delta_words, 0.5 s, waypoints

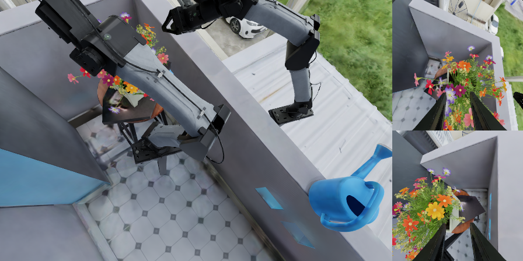R -15 496 537, -70 68 22, 61 42 67, 43. L -199 448 376, -33 71 63, 64 -32 70, 43. Camera 769, 14 93 34, 99 -15 0

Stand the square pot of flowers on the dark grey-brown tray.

R right 10 up 11 near 3 ccw 2 open 1 L left 3 up 8 tipnear 1 cw 1 tipleft 2 open 1
